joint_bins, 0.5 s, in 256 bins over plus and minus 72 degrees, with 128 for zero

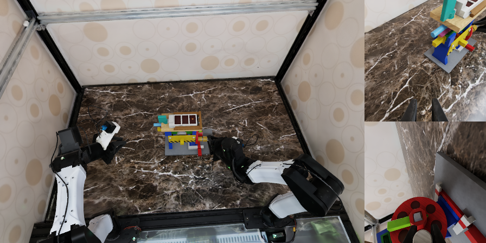R joints 37 85 22 37 12 109, 324 -108 88, 83 36 -44, -48 4 -88, 15. L joints 16 62 47 -40 50 48, 278 253 201, 57 -63 -53, -74 -67 0, 19. Camera -113 46 927, 54 -4 -84, -7 -100 0

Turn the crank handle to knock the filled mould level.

127 126 131 121 129 128 35 128 128 128 128 128 128 51
